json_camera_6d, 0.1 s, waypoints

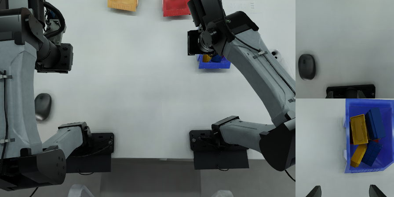R 174 -168 709, 11 -14 98, 99 -2 -11, 59. L -233 -90 625, 0 12 99, 100 3 -1, 29. Camera 1105, 0 -29 -96
{"right": {"position": [0.174, -0.168, 0.709], "rotation": [-0.031, -0.990, -0.137, 0.994, -0.016, -0.112], "gripper": 0.059}, "left": {"position": [-0.233, -0.090, 0.625], "rotation": [0.034, -0.992, 0.123, 0.999, 0.033, -0.009], "gripper": 0.029}}

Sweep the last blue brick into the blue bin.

{"done": true}
